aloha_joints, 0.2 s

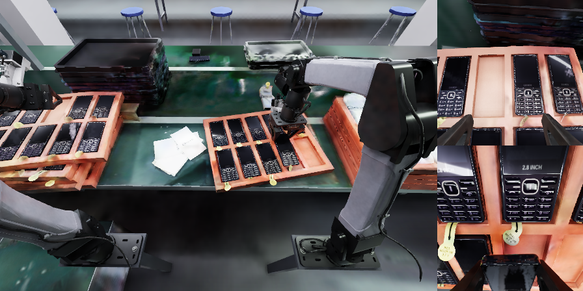R joints 13 114 90 -69 -1 3, 351 -222 68, -6 2 -100, 17 -99 -3, 56. L joints 39 88 77 -35 21 23, 365 534 213, 71 13 -69, 14 -99 -4, 78. Camera -70 -4 557, 61 1 -79, 1 -100 -1
[0.677, 1.540, 1.338, -0.609, 0.365, 0.409, 0.85, 0.232, 1.984, 1.576, -1.208, -0.020, 0.057, 0.60]

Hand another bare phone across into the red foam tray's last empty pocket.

[0.786, 1.844, 1.686, -0.803, 0.428, 0.521, 0.79, 0.184, 1.960, 1.571, -1.198, -0.060, -0.072, 0.53]
